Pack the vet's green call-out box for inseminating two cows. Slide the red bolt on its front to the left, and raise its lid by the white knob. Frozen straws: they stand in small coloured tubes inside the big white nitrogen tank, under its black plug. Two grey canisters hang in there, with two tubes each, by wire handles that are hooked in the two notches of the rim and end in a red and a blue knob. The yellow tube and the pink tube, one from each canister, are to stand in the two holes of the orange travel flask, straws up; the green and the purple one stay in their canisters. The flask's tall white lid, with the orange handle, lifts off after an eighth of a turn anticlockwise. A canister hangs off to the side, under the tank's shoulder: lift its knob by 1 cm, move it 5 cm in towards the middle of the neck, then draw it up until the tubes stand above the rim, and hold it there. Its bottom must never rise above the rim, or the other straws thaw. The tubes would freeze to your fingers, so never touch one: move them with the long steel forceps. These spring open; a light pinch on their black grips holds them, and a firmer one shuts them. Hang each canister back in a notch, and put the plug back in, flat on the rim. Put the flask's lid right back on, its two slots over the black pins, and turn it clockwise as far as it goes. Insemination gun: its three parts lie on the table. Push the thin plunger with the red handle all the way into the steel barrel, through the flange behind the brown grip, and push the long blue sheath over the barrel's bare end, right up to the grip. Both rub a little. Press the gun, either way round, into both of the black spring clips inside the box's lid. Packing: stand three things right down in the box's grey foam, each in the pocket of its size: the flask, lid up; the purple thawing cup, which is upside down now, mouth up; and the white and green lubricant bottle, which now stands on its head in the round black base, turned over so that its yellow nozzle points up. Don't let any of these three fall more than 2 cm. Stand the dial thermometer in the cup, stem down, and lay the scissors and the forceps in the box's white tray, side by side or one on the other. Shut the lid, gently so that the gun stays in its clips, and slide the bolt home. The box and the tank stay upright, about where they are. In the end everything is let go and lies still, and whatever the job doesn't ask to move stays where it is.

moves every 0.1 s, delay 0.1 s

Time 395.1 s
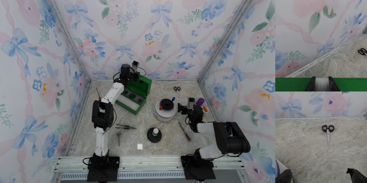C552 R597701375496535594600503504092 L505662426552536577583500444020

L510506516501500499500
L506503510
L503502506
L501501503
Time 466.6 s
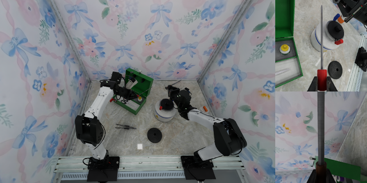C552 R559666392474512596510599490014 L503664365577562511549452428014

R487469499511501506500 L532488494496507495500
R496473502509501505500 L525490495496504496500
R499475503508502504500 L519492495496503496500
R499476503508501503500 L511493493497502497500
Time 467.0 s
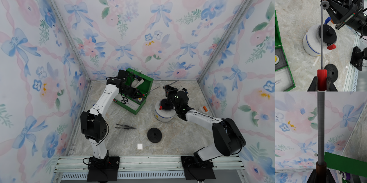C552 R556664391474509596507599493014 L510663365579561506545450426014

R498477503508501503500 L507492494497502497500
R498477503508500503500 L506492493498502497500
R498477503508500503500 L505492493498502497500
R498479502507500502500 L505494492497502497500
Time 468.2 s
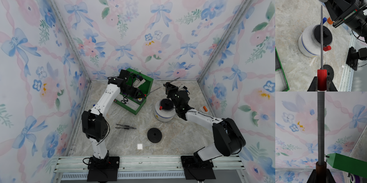C552 R555657392474501597504600500014 L512661364581559503542446427014

R500503500 L500498500
R500502500 L500498500
L500498500
L500498500
R500502500
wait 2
R499501500
R499500499500501500500
R496501498
R493502497
R492503496
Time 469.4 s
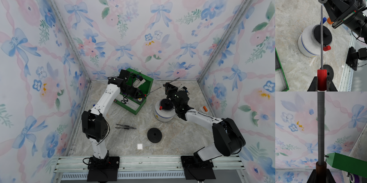C552 R553658391474502597504600499014 L512661364581559504542447427014

R492504497500500500500
R496502498
hold
hold
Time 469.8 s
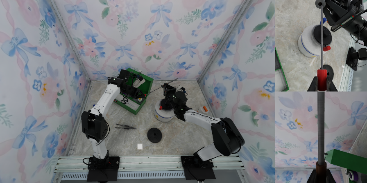C552 R552659390474502597504600499014 L512661364581559504542447427014

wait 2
R501499499500500500500
R501498499
R501497498
R501497498
R501497498
R501497498
R501497498
R501497498
R500497498
R500496498
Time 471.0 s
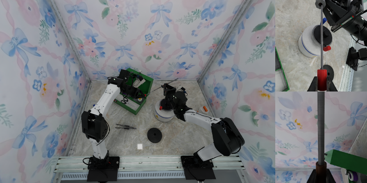C552 R552659390474503597505600498014 L512661364581559504543447427014

R501496499
R500496499
R500498500
hold
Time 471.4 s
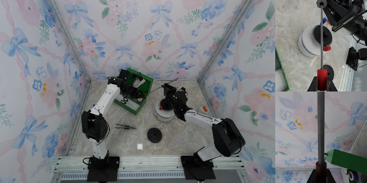C552 R552658390474502597504600499014 L512661364581559504543447427014

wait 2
R500500500
R499500499
R497500498
R495500496
R492500495
R492500494500501500500
R492500494
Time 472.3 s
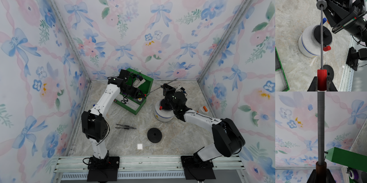C552 R550658389473502596504600499014 L512661364581559504543447427014

R493500494
R494501495
R496501496
R499501498
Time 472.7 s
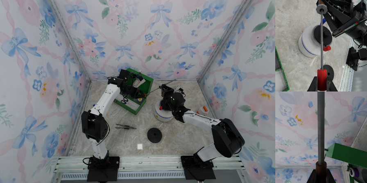C552 R547658387474502596504600499014 L512661364581559504543447427014

hold
hold
hold
hold
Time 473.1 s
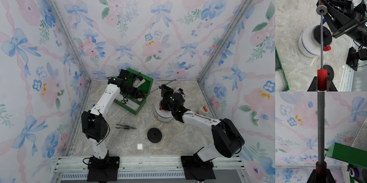C552 R547658387474502597504600499014 L512661364581559504543447427014

hold
hold
hold
R499500499 L501500501
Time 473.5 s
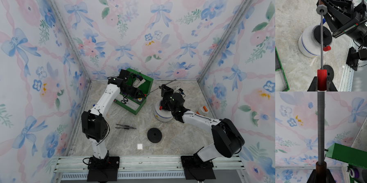C552 R547658387475502597505600499014 L512661364581559504543447427014

R499500498501500499500 L502500502
R497500496 L505500503
R494501495501501498500 L507500505
R492503494 L509502507
R491505494500501497500 L511504508
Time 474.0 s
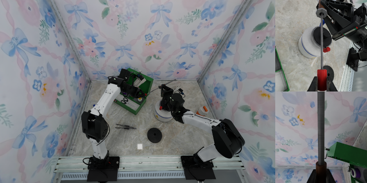C552 R545656386475500597505600501014 L514659364580559505543449426014

R491508495499501497500 L512506509
R492508495 L512507509
R490509495 L512507510
R484509492499498497500 L513507511
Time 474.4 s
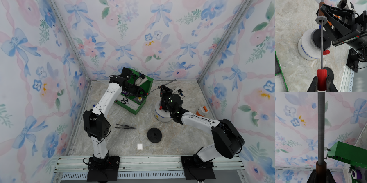C552 R546656385480500598505600501015 L516658365580559504542448425014

R479509491499496497500 L514507512
R474510489499493497500 L515507514
R470511488498491497500 L516508515
R472512489498492497500 L515508515
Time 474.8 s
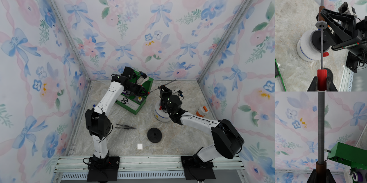C552 R542656382480499598505600502014 L519658367580559504542448425014

R481513493498495497500 L513508514
R483513494498497497500 L512508514
R483513494498497497500 L512509514
R482514494497497497500 L511509514
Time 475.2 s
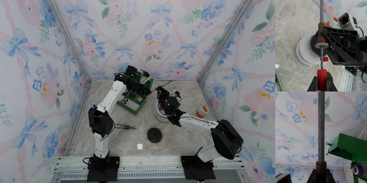C552 R538655380479498598505600503014 L523657369581559504541447426014

R484515496497497497500 L509509514
R484516497497496497500 L508510514
R486516499497496497500 L505510512
R488516500497497497500 L502511510
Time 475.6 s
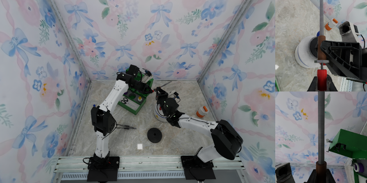C552 R536655378478498598504600503014 L526657370581558503541447426014

R489516501497497497500 L501511509
R490516501497497497500 L500511509
R490516501497497497500 L500511509
R490516501497497497500 L500511509
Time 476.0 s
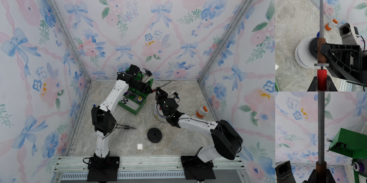C552 R536655378478498598504600503014 L526657370581559503541447426014

R491515501497497497500 L501510508
R493511500498497497500 L501506506
R494506499499497497500 L500502504
R495504499499497498500 L500499503
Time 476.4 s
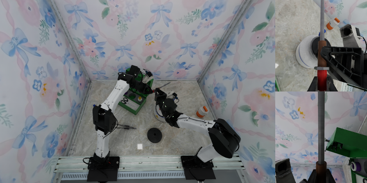C552 R535658379478500598505600501014 L526660371580560503542447427014

R495503499499497498500 L501499503
R495503499499497498500 L501499503
R495503499499497498500 L501499503
R495503499499497498500 L501499503
R495503499499497498500 L501498503
R495502499499498498500 L500498502
R495502498 L500498502
R495502498 L500498502
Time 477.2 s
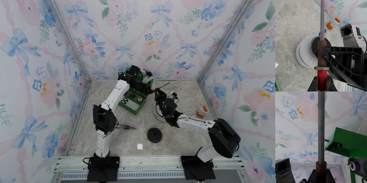C552 R535658379478501597506600501014 L526660371580560502542446427014

R496502499 L500498502
R496502498 L500498502
R496501498 L501498502
R496501498 L501498502
R496501498 L501498502
R496501498 L501498502
R497501499 L500498501
R498501499500499500500 L500499500
R499500499 L500499500501500500519
R500500500 L500500499500500500519
R505498501501502502500 L495500493498501501513
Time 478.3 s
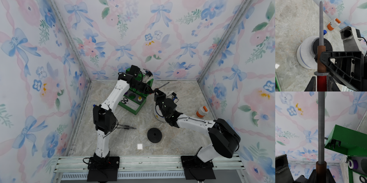C552 R531661377471504596511599499014 L526659374581559507543450425031

R515491506502508505500 L491502483492503503500
R522487508503511507500 L479498484492501504500
R526486510504513508500 L469494486494500505500
R526484510504514508500 L449506490492492508500
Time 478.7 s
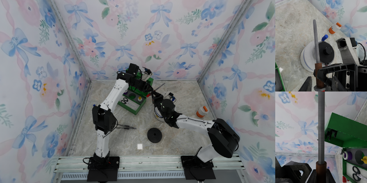C552 R528663376465507594514599498014 L524656376581558510543452424033

R527484510504514508500 L435514490491486511500
R525484509504513508500 L422524485491480514505
R523485508504512508500 L417527484492477516505
R521487507503511507500 L416531484493475516500
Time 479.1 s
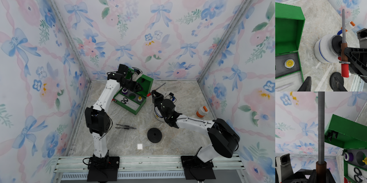C552 R530661377469504595511599499014 L501662378571567522563455437037

R516491505502508505500 L416534486492474516500
R510494502501506502500 L417539486491474516500
R505497500501503501500 L417540486491473516500
R502498499 L418539485491473516500
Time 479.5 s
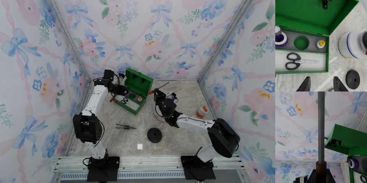C552 R534659379476501597507600500014 L474673380551577539584465459037

R500498499 L418538485491473516500
L419536485492473515500
L419537484492473515500
L420537482492473514500
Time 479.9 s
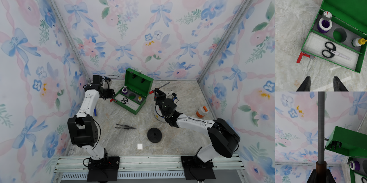C552 R534659379477501597506600501014 L444685381522585549598480491037

L421536483492473514500
L424536482491473513500
L427540482490473512500
L439544483490477509500
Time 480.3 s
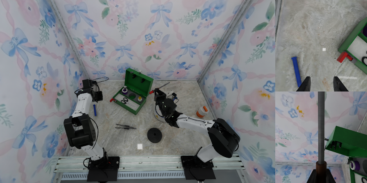C552 R534659379477500597506600501014 L418692381495585552598494520037

L451548484489482506500
L471549484489489503500
R499502500 L486550485490493500500
R499502499 L499546481489497498500
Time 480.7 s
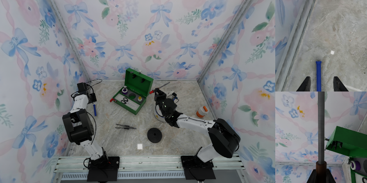C552 R534658379477500597506600501014 L406701382484585549595500532037

R499502500 L506540478488499496500
R499502500 L507529478489499496500
L507521478489499496500
L508519477489499496500
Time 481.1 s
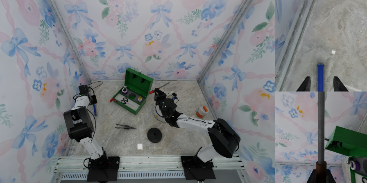C552 R534658378477500597506600501015 L406706383483586548594500533037

L508520475489500496500
L508520476489500496500
L508520475489500496500
L508518477489500496500
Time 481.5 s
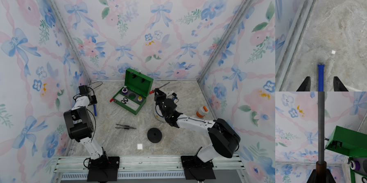C552 R534658378477500597506600501015 L406708381484587547594500533037

L507514480491500497500
L505509485493500498500
L504506489495500498500
L502502494497500499500
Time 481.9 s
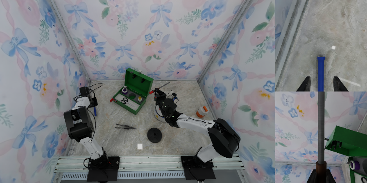C552 R534659378477501597507600501014 L407711377486590541594500533037

L501500498
hold
L500498502
L499498502
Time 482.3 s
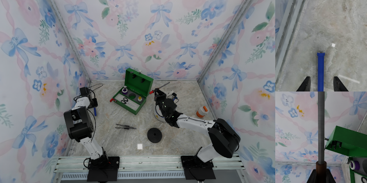C552 R534659378477501597507600501015 L408712376486591539594500533037

L499498502
L500498502
L499498502
L499498502
L499498502
L500498502
L498501506503500501500
L496505511504501502500
L495517512504501502500
L496530511503501501500
L498539506500501500500
L498539502498501499500
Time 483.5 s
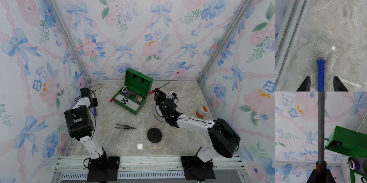C552 R534659378476501597507600501015 L407719379486590541594500533037

L499527502
L499517502500501500500
L500509501
L500507501
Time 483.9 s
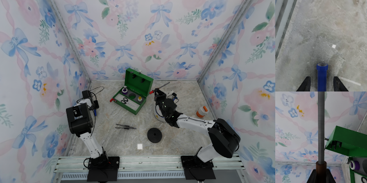C552 R534659378476501597507600501015 L406723379486590540594500534037

L501507499
L502507498
L502508498
L502508498
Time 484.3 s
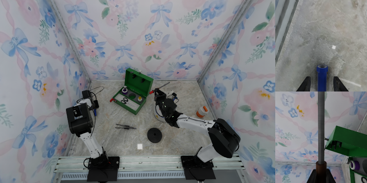C552 R534659378476501597507600501015 L406724380485590541594500534037

L502507498
L501505498
hold
hold
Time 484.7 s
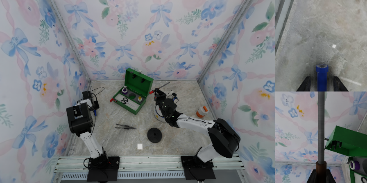C552 R534659378476501597507600501015 L406725379486591540594500533037

hold
hold
hold
R500514497496497481500 L500499500500500500473
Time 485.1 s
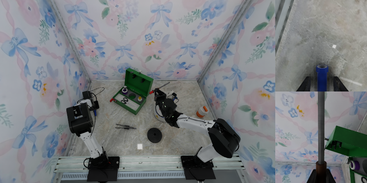C552 R534659378476501597507600501015 L406725379486590540595500533037

R500528495492493461500 L500500500500500500473
R505530490490488443500 L501500499499500500484
R512522485490484434500 L501500498
R516508483493478431500 L503497494497500499500
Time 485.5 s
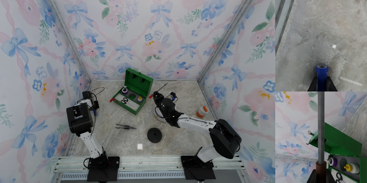C552 R535669376472522593549587494015 L406725379486590540594500533014

R517502481493473430500 L504493490495500498500
R517505480492467430500 L506475498500506501506
R518512477490463430500 L508457506505511503500
R519515474489458433500 L525440515515525509500
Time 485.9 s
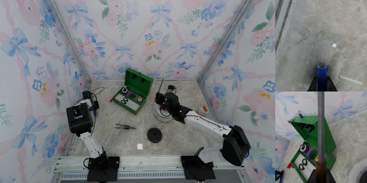C552 R538668373469546583591539512015 L407724378487591538595501530014

R520514471487453436500 L541426525525537514500
R520513470486448441500 L563426522531548519500
R520514470484444445500 L578432518533555522500
R519519472483444451500 L582438515535557525500
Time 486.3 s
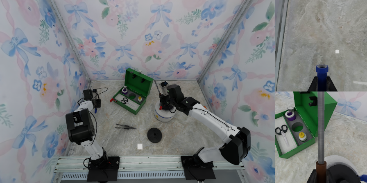C552 R544666368470570564584488552015 L422708380495579561599513492014

R519519473482444457500 L581436515538556526500
R511513482484456469500 L580432515543554528500
R504506492488467479500 L581429514546553529500
R492504497491479488500 L581427511550551530500
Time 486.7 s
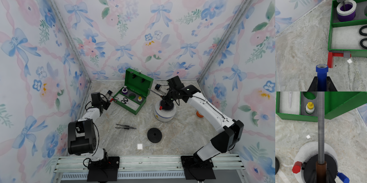C552 R547668367474587542546473585015 L446696382518559579576543451014

R485503501494488494500 L581426509553549530500
R486503499495494497500 L581427505556545530500
R488502497496496499500 L581426502558542530500
R493502494497498499500 L579433500556537527500
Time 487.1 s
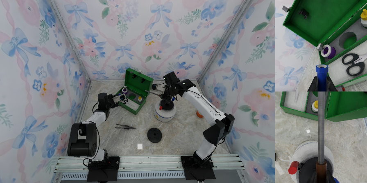C552 R543669369475590537536473589015 L470682385545530584533582453014

R496501495 L575443499553533524500
R497501495 L564455500543525518500
R498501496 L554457502537519513500
R498501496 L545460499528512507500
